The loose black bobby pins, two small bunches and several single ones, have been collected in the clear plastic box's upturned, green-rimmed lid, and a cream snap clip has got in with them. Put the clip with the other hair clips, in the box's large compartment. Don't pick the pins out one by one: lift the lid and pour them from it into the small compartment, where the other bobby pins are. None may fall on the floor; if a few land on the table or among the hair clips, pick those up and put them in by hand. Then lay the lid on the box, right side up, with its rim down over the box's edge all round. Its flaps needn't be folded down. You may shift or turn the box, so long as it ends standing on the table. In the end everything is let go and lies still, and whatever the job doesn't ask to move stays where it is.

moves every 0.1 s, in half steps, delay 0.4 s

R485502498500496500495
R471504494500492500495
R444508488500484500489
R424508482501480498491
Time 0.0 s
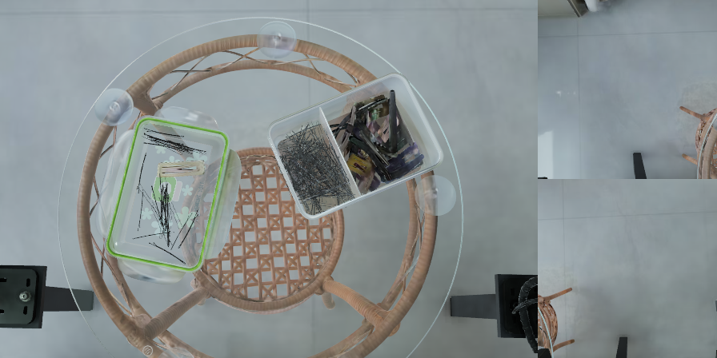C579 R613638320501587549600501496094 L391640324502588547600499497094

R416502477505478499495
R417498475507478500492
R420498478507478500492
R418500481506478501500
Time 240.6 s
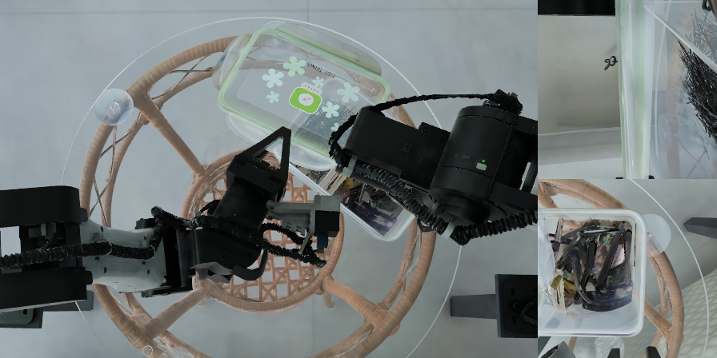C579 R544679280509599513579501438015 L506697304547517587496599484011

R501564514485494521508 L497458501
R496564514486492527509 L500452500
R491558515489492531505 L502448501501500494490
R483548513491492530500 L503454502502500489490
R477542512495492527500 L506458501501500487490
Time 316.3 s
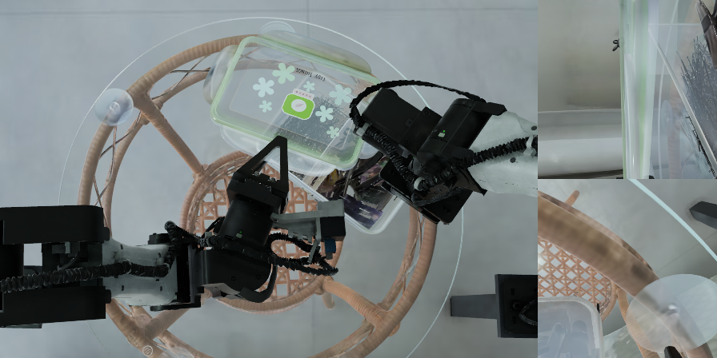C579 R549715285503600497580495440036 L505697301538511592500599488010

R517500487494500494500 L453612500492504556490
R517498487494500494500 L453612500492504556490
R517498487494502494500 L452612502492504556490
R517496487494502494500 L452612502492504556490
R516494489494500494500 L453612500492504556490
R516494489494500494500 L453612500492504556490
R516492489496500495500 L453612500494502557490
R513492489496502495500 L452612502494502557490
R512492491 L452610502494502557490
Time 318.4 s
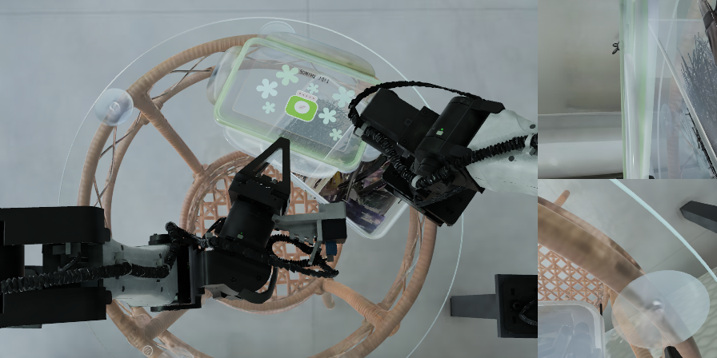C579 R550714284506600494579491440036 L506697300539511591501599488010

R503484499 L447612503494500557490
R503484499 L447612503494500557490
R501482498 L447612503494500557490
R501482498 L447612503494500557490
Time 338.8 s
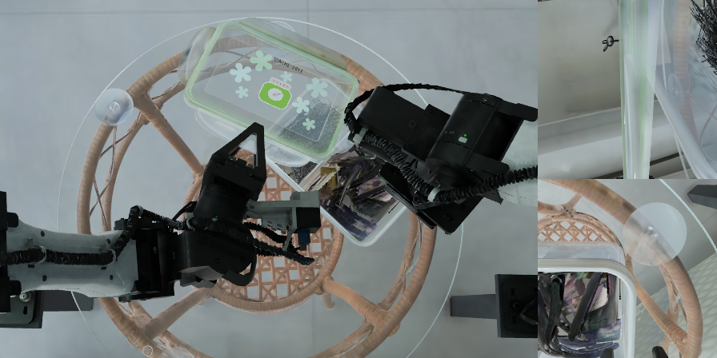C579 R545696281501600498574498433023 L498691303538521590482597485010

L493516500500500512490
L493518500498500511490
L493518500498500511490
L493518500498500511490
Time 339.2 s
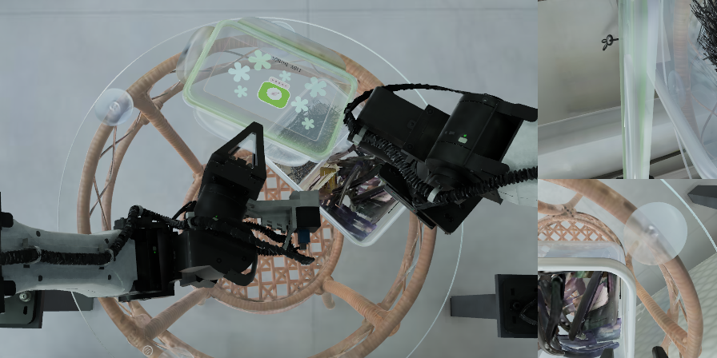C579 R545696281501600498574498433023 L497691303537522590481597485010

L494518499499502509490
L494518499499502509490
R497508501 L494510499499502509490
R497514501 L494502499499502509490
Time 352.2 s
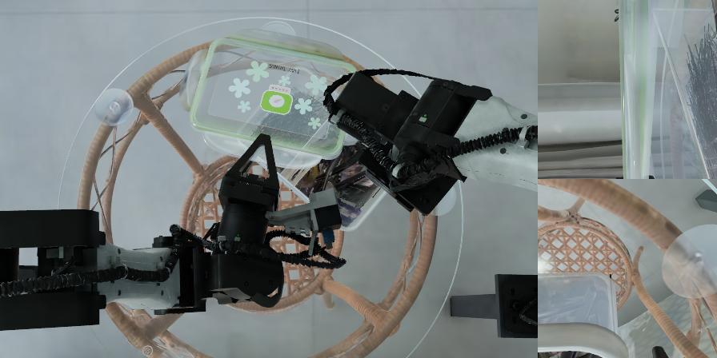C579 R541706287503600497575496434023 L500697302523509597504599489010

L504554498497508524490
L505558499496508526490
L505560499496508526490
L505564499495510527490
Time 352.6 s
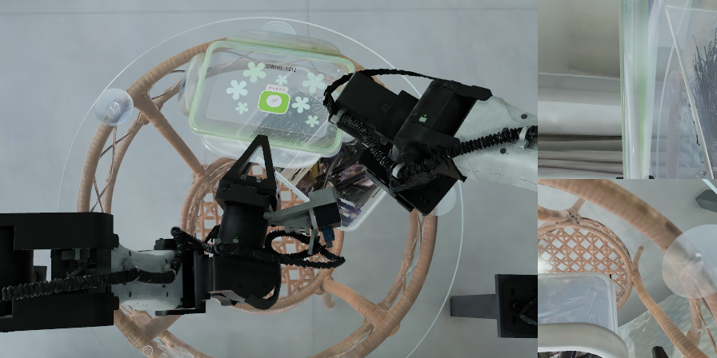C579 R541706287503600497575496434023 L499697302522507597511599490010

L505566499496510530490
L505568499496512530490
L505570499495512532490
L507572497494512534490
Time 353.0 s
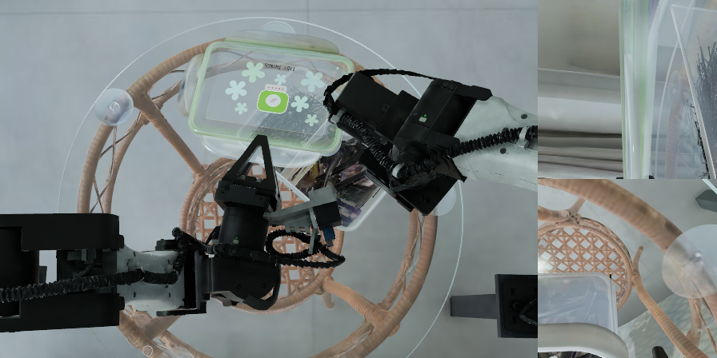C579 R541706287503600497575496434023 L499697302521506598514599491010

L507574497494512534490
L505576499494512534490
L507576497494514534490
L507576497493514535490
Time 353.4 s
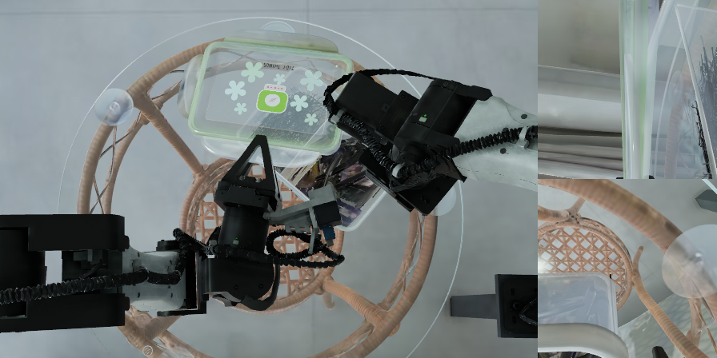C579 R541706287503600497575496434023 L499697302520505598516598492010

L507578497493514538490
L507580497493514538490
L508582498493514538490
L508582498493514538490
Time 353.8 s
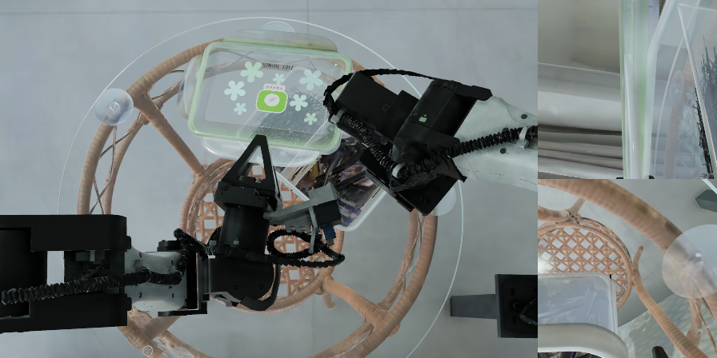C579 R541706287503600497575496434023 L499697302519504598517598492010

L508584498493516538490
L507584497492516540490
L508586498492516540490
L508586498492516540490
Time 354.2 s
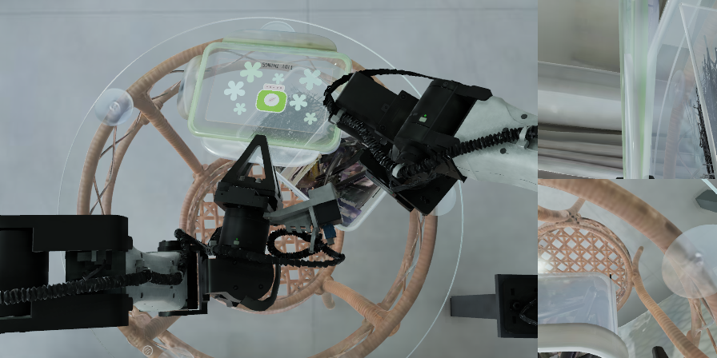C579 R541706287503600497575496434023 L499697302519504598518598493010

L508588498492516540490
L507588497491516541490
L507590497491518541490
L507590497491518541490
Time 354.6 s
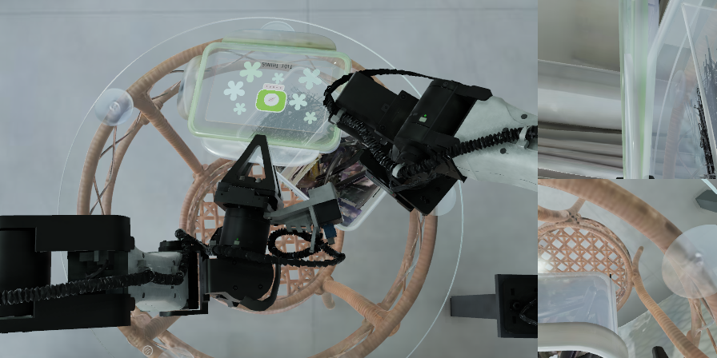C579 R541706287503600497575496434023 L499697302518504598519598493010

L507590497491518546490
L507592497490518552490
L505592496489518557490
L505594496488518563490
L505596496487518564490
L503596495486518566490
L501596494486518569490
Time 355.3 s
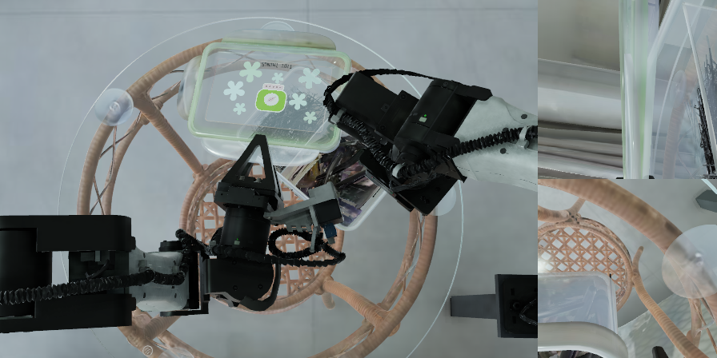C579 R541706287503600497575496434023 L499697302518504598519598493010

L501598494485518571490
L501600494486520569490
L500602493488520567490
L498602492489522565490
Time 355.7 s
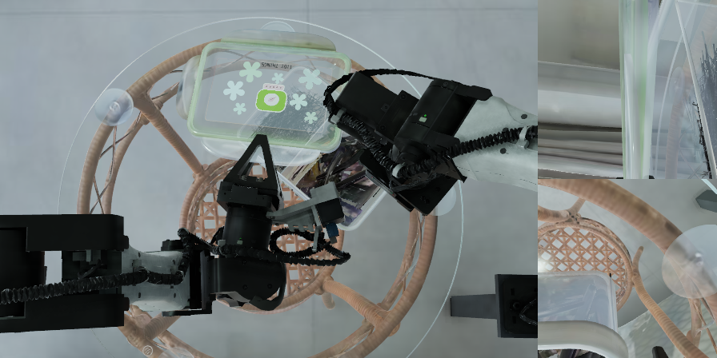C579 R541706287503600497575496434023 L499697302517505598514599492010

L498604492489522565490
L497606493489522565490
L498608492489522565490
L498608492489522565490
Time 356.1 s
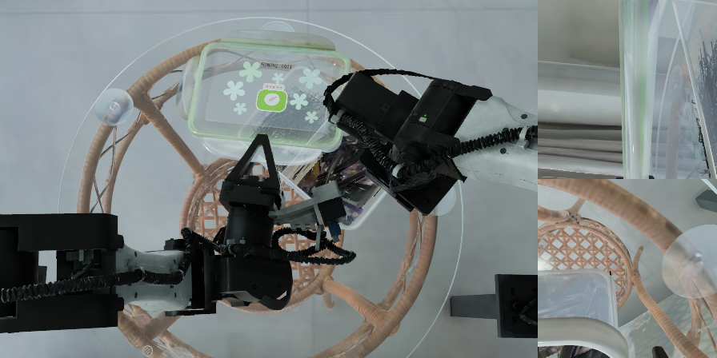C579 R541706287503600497575496434023 L499697302516506599513599492010

L497610493489522565490
L497610493489522565490
L497612493489522565490
L497612493489522565490
L495614492489522565490
L495614492489522565490
L495616492489522565490
L495616492489522565490
L495616492488522567490
L495618492488522567490
L495618492488522567490
L494618491488522567490
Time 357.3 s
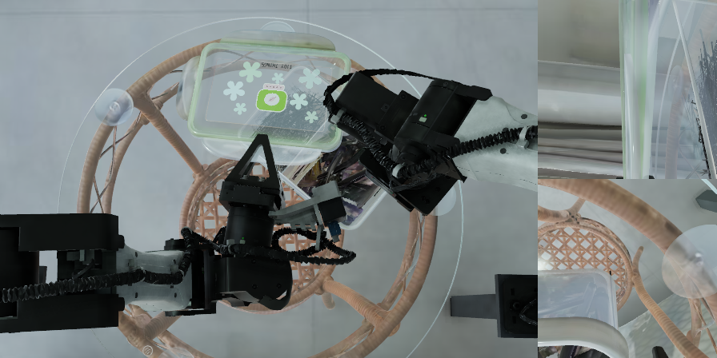C579 R541706287503600497575496434023 L499697302516506599514599492010

L493618489488522567490
L491618488488522567490
L489620487488522567490
L488620488488522567490
L488622488488522567490
L487622490488522567490
L487622490488522567490
L487622490488520567490
L488620488488522567490
L488622488488522567490
L487624490488520567490
L487622490488520567490
L487624490488520567490
L485626491488522567490
L485626491488520567490
L486626489488522567490
L488624488488522567490
L487626490488522567490
L487624490488520567490
R498504499 L487626490488522567490
R498508496 L487626490488522567490
R496512495 L486626492488522567490
R498516496 L487626490488522567490
R497518493 L488626488488522567490
R497520493 L488626488488522567490
R498520492 L487626490488522567490
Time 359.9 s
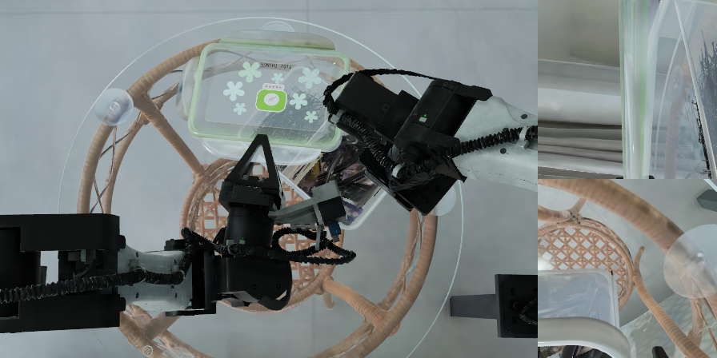C579 R541706287502600497575497434023 L499697302516506599515599492010

R498522492 L487626490488522567490
R500524493 L487626490486522569490
R501526494 L487626490486522569490
R501528494 L488626488486522569490
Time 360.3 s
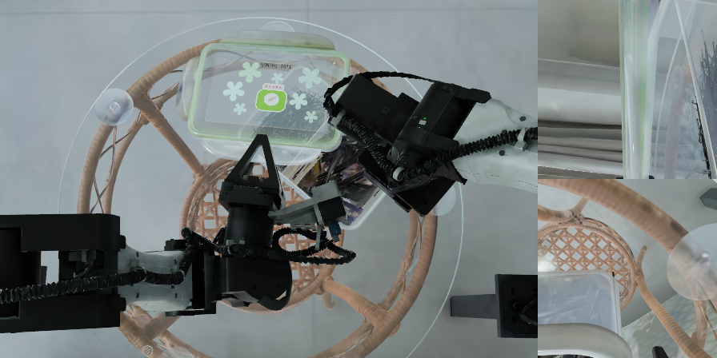C579 R541707287501600498574498433023 L499697302516506599515599492010

R502528492 L488626488486522569490
R502530492 L487626490486522569490
R502530492496498495500 L487628490486522569490
R502530492496498495500 L487628490486522569490
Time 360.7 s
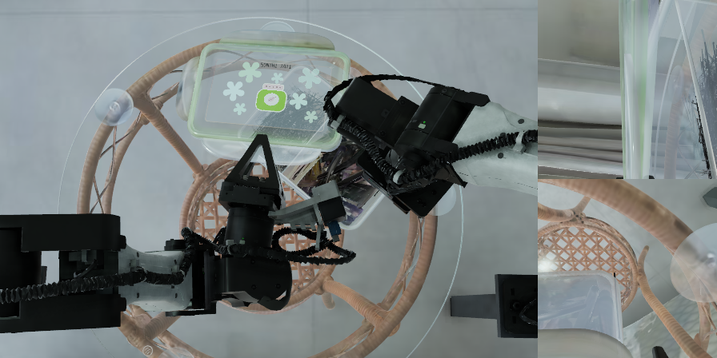C579 R540709287500600499574499433023 L499697302516506599515599492010

R502530492496498495500 L487628490486522569490
R504526493496498495500 L486628489486522569490
R504522493496498495500 L486628489486522569490
R502520492496498495500 L488628488486522569490
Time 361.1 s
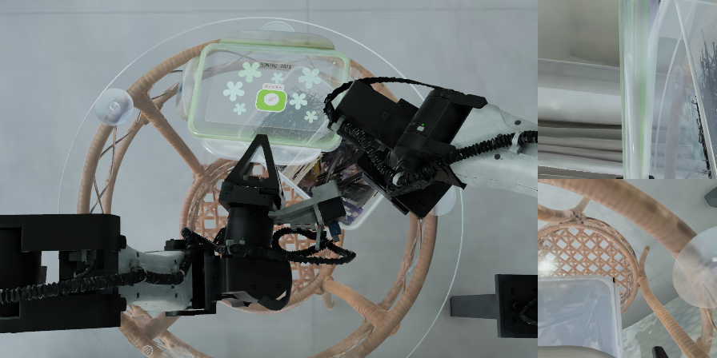C579 R540710287500600499574499433023 L499697302516506599515599492010

R502520492496498495500 L487626490486522569490
R505520491496498495500 L487628490486522569490
R504516493496498495500 L486630489488522570490
R501508494 L487628490486522569490
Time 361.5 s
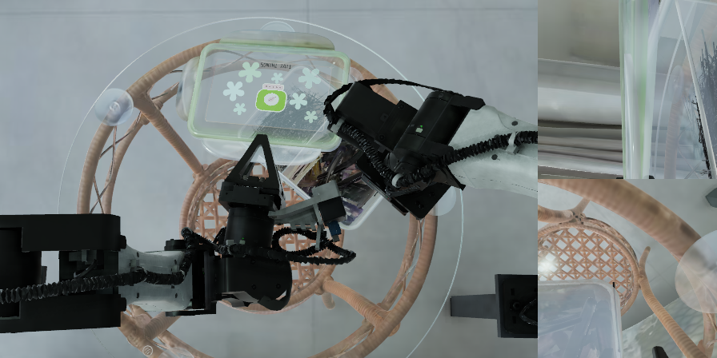C579 R540711287500600499574499433023 L499697302515506599515599492010

R499502497 L487628490486522569490
L487628490486522569490
L487628490486522569490
L488628488486522569490
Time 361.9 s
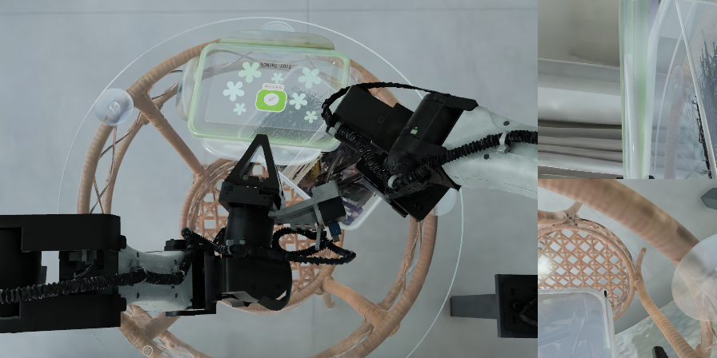C579 R541714287502600498574497433023 L499697302515506599515599492010

R498500499500498500507 L487628490486522569490
R498500499500498500507 L486630489486522569490
L486630489486522569490
L487630490486522569490
L487628490486522569490
L487630490486522569490
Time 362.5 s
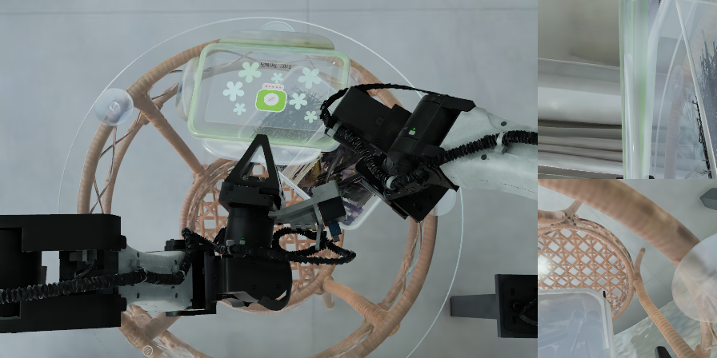C579 R541714286502600497575497433027 L499697302515506599515599492010

L486630489486522569490
R499502502 L486630489486522569490
L487630490486522569490
R499504502 L487628490486522569490
R499504502 L487628490486522569490
R499506502 L487630487486522569490
R499506502 L488630488486522569490
R499506502 L487630490486522569490
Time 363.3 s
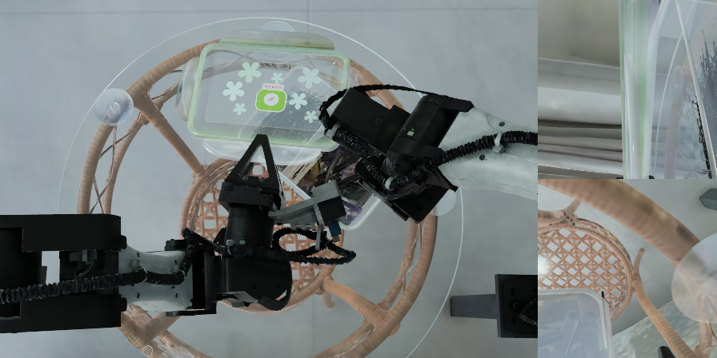C579 R541714286503600497575496434029 L499697302515506599515599492010

R499506502 L485630491486522569490
R499506502 L486630489486522569490
R500504500 L487628490486522569490
R499504502 L487628490486522569490
R500504500 L487628490486522569490
L488628488486522569490
L487630490486522569490
L486630489486522569490
R499502502500500500493 L486630489486522569490
R500502500500500500493 L487630490486522569490
L487630490486522569490
R504502498 L487630490486522569490
R504502498 L486630489486522569490
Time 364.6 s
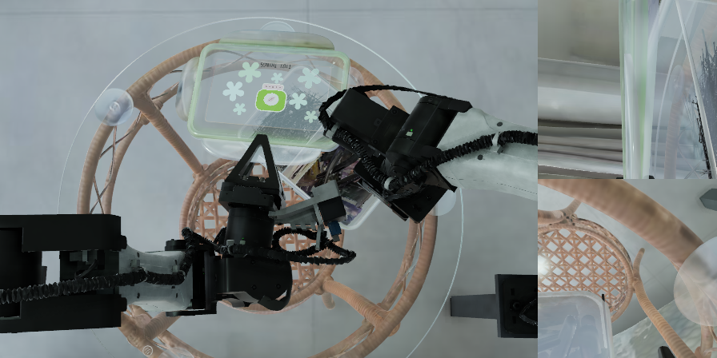C579 R541715286502600497575496434028 L499697302515506599515599492010

R504502498 L487630490486522569490
R504502498 L487630490486522569490
R504502498 L487628490486522569490
R504502498 L486630489486522569490
R504502498 L486630489486522569490
R504498498 L488628488486522569490
R504494498 L487628490486522569490
R504490498 L487630490486522569490
R504484498 L486630489486522569490
R504480498 L487630490486522569490
R504478498 L487630490486522569490
R504478498 L487630490486522569490
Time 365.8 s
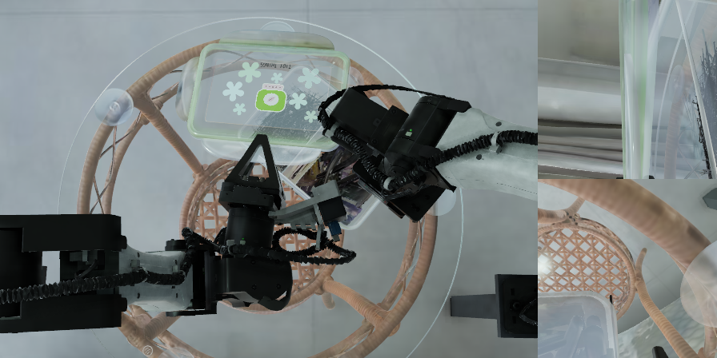C579 R540715287502600498575497434023 L499697302515506599515599492010

R504478498 L487630490486522569490
R504478498 L487630490486522569490
R504478498 L487630490486522569490
R504478498 L486630489486522569490
R503480499 L486630489486522569490
R503484499 L486630489486522569490
R503488499 L487628490486522569490
R503494499 L487628490486522569490
L487628490486522569490
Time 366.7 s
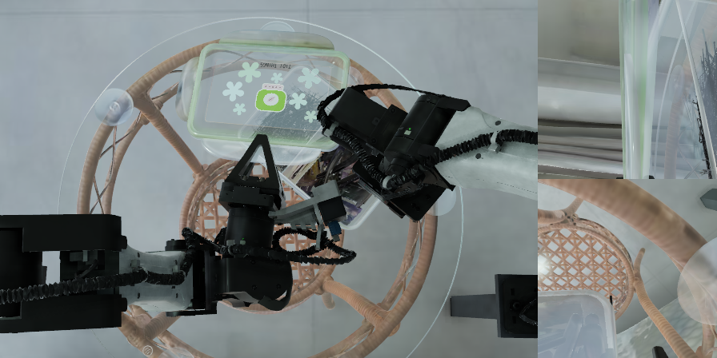C579 R541714286503600497575496434023 L499697302515506599515599492010

L487628490486522569490
L487630490486522569490
L487630490486522569490
R504500498500498500500 L488630488486524569490
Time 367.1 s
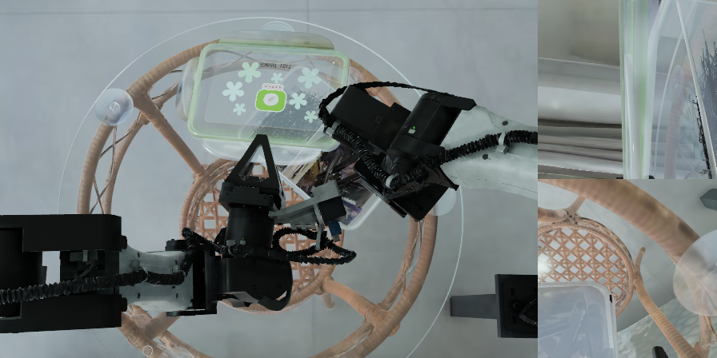C579 R541713286502600498575497434023 L499697302515506599515599492010

R504500498498496499500 L487630490486524569490
R504500498 L487628490486522569490
R505502496498494499500 L488628488486524569490
R503502495498494499500 L488628488486524569490
R503504495496494500500 L488630488486524569490
R503504495495496501500 L487630490486522569490
R501504494495496501500 L488628488486524569490
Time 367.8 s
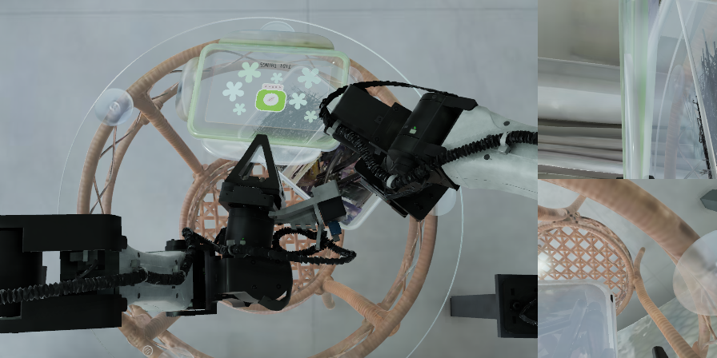C579 R541712286502600498576497435023 L499697302515506599515599492010

R501506494493498503500 L487628490486524569490
R501506494492498502500 L487628490486524569490
R501506494491500504500 L487630490486522569490
R501506494491500504500 L488628488486524569490
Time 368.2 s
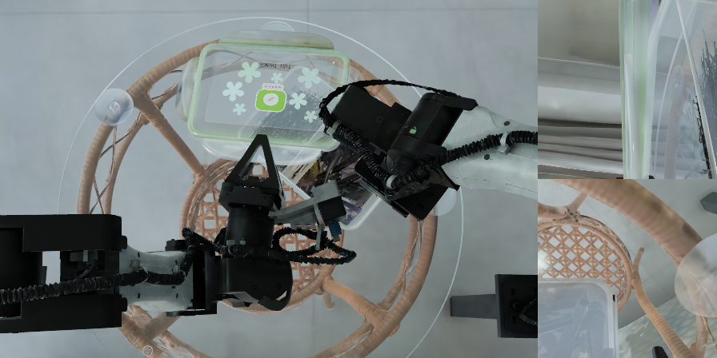C579 R541712286502600498578497437023 L499697302515505599515599492010

R501508491491500504500 L488630488486524569490
R501508491492500505500 L488628488486524569490
R501510491492500505500 L488628488486524569490
R501510491492500505500 L488628488486524569490
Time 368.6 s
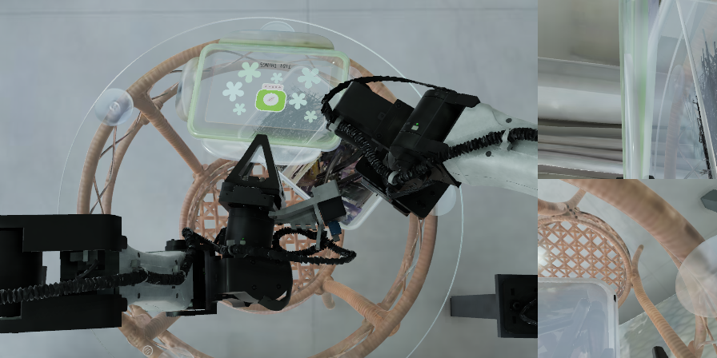C579 R541712286501600496578497438023 L499697302515505599515599492010

R501510491491500504500 L487630490486524569490
R501510491491500504500 L487630490486522569490
R501512491491500504500 L487628490486524569490
R501512491492500505500 L488628488486524569490
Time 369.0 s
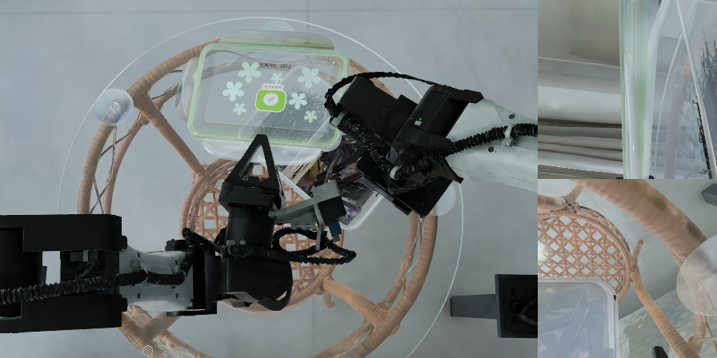C579 R541712286499600493578497438023 L499697302515505599515599492010

R501514491492500505500 L488628488486524569490
R501514491491500504500 L488628488486524569490
R501514491491500504500 L487630490486524569490
R502514492491500504500 L487630490486524569490
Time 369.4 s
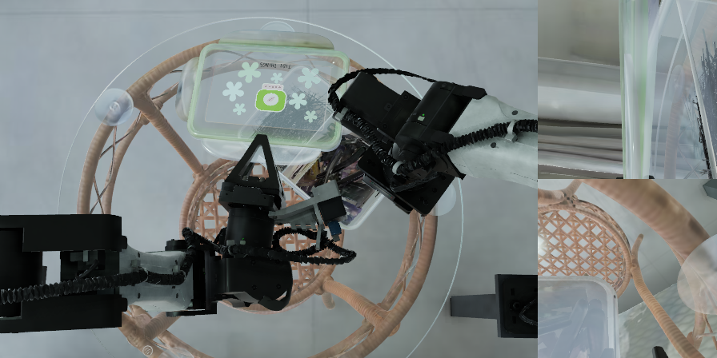C579 R540712286497599490579497438023 L499697302515505599515599492010

R502514492491500504500 L488630488486524569490
R501516491491500504500 L488630488486524569490
R501516491492500502500 L488630488486524569490
R501518491492500502500 L488628488486524569490
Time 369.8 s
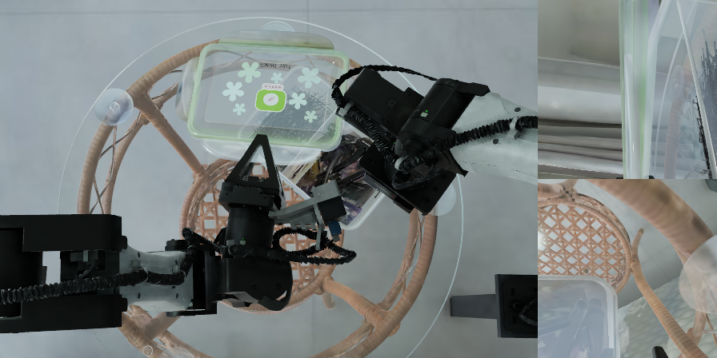C579 R540712286494599488579497438023 L499697302515505599515599492010

R501518491491500504500 L488628488486524569490
R502520492491502504500 L487628490486524569490
R502520492492502502500 L487628490486524569490
R502520492493502500500 L488630488486524569490
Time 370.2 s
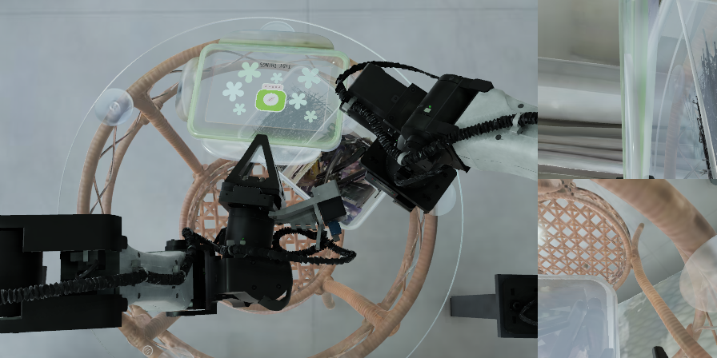C579 R540712286492599485579497438023 L499697302515505599515598492010

R502518492 L488630488486524569490
R502518492 L488630488486524569490
R503518495 L487628490486524569490
R505516496 L488628488486524569490
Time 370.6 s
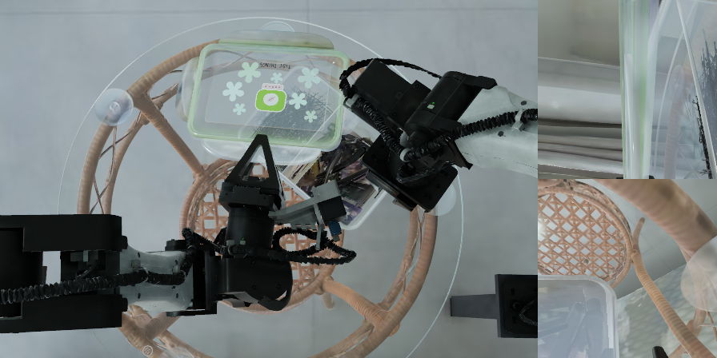C579 R540712286490598483579497438023 L499697302515505599515598492010

R505512496 L488628488486524569490
R507506497 L488628488486524569490
R507504497 L487628490486524569490
R507504497 L487628490486524569490
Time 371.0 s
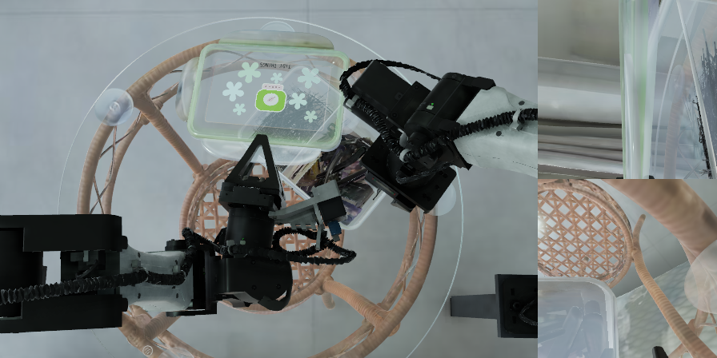C579 R540713285489598482578497438023 L499697302515505599515598492010

R505504499 L488628488486524569490
R507504497 L488628488486524569490
R507502497 L488628488486524569490
R507500497 L487628490486524569490
R505500499 L487628490486524569490
R505500499 L487628490486524569490
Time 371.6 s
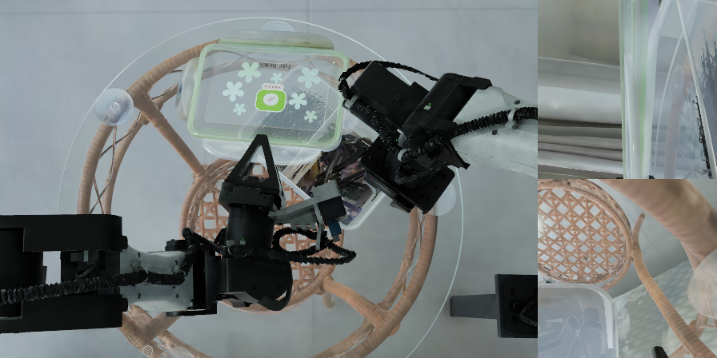C579 R539714285489598481578497438023 L499697302515505599515598492010

R505500499 L488628488486524569490
R505500499 L488628488486524569490
R507500497 L488628488486524569490
R505500496 L488628488486524569490
R505500496 L488628488486524569490
R505500496 L488630488486524569490
R505500496 L487628490486524569490
R505500496 L487628490486524569490
R504500498 L488628488486524569490
R505498496 L488628488486524569490
R505498496500502496500 L488628488486524569490
R505498496 L487628490486524569490
R505496496503502495500 L488628488486524569490
R505494499504504493500 L488628488486524569490
R505494499505506491500 L488630488486524569490
R505492499505506491500 L487628490486524569490
R505492499506504490500 L487628490486524569490
R505490499506504490500 L488628488486524569490
R505488499508504491500 L488628488486524569490
R505486499508504491500 L488628488486524569490
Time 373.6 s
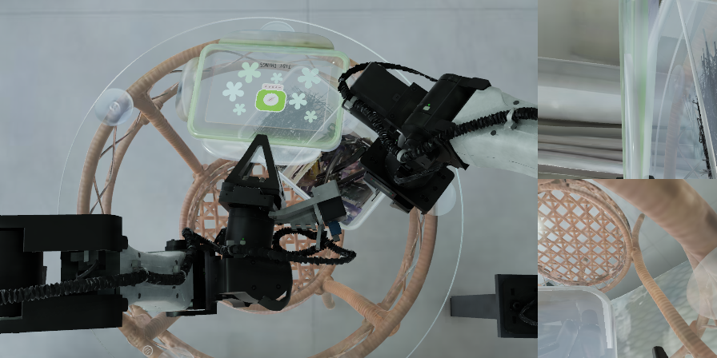C579 R539714285489598482577496437023 L499697302515505599516598492010

R505486499508504491500 L487628490486522569490
R505484499507504492500 L487628490486522569490
R505482499507504492500 L487628490486522569490
R505482499507502492500 L487628490486522569490
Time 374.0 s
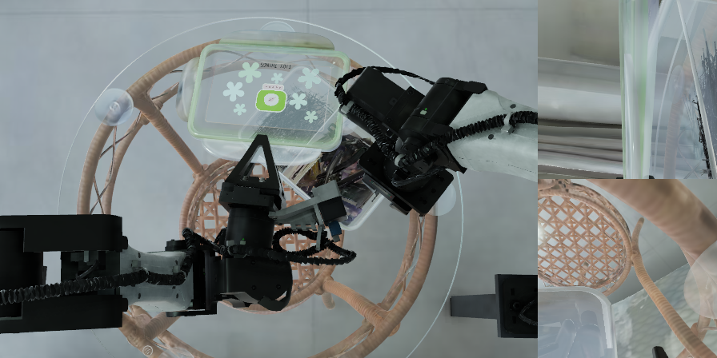C579 R540715285491598483576496436023 L499697302515505599516598492010

R505480499507502492500 L487628490486524569490
R505478499507502492500 L487628490486524569490
R504478500507504492500 L487628487486524569490
R504476500509502494500 L487628487486522569490
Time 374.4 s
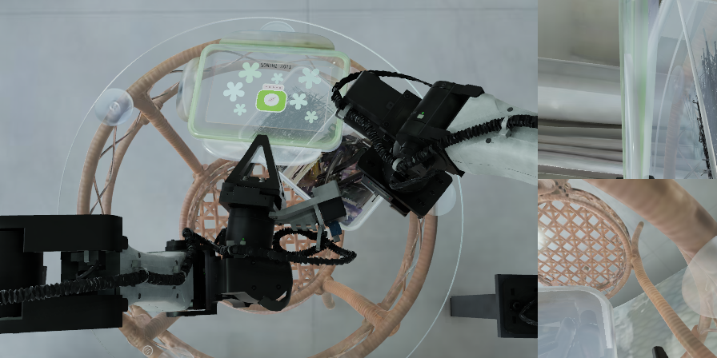C579 R540715285493599485576495435023 L499697302515505599516598492010

R504476500509502494500 L486630489488522570490
R504474500510502492500 L485630491488522570490
R502474501509502494500 L485628491488522570490
R502472501509502494500 L486628489487522572490
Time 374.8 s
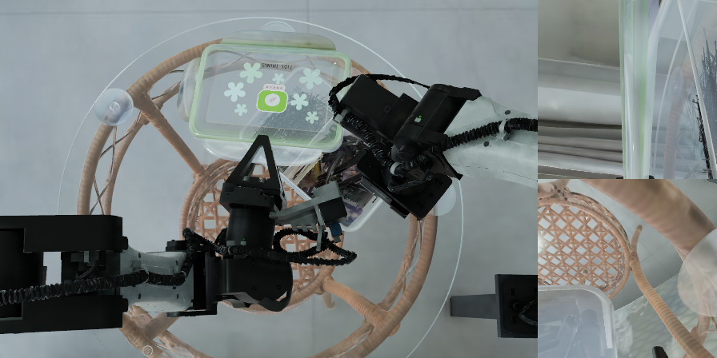C579 R540715284495599486575495435023 L500697302516505599516598492010

R502472501509502494500 L486628489487522572490
R502472501509502494500 L485628491487522572490
R501472503509502496500 L483628490487522572490
R499472502509502496500 L483628490487522572490
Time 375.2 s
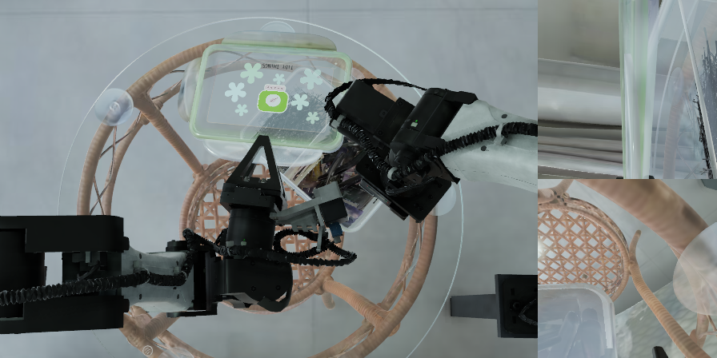C579 R540715284498599488575494434023 L500697302516505599516598492010

R499472502509502496500 L483630490487522572490
R499470502509500496500 L483630490487522572490
R499470502508500498500 L483630490487522572490
R499468502507500500500 L483628490487522572490
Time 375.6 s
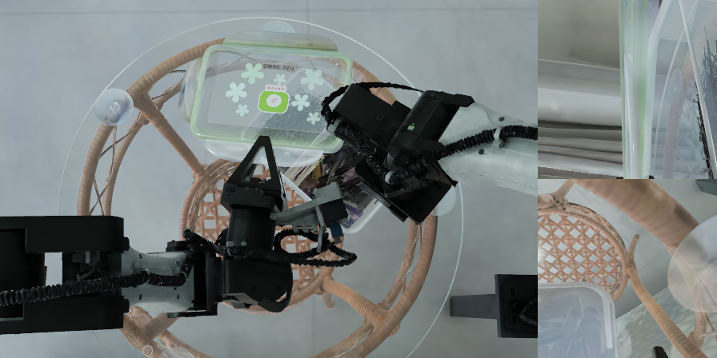C579 R540714284500599490575493434023 L500697301516505599516598492010

R497468501507500500500 L483628490487522572490
R497466501507500500500 L483628490487522572490
R497466501507500500500 L483630490487522572490
R497466501507500500500 L483630490487522572490
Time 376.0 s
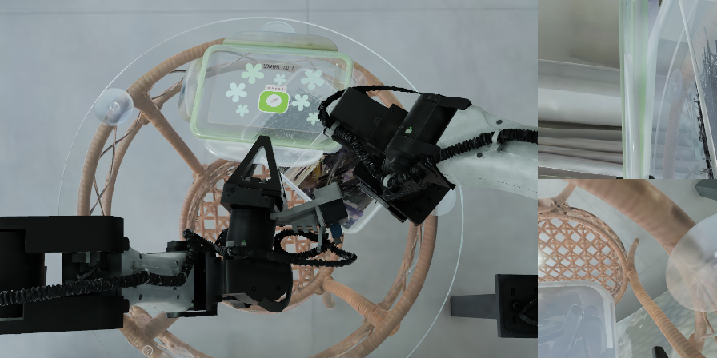C579 R540714284502600492575493434023 L500697301516505599516598492010

R497466501507500500500 L483628490487522572490
R497466501 L483628490487522572490
R497468501 L483628490487520572490
R496468500 L483628490487520572490
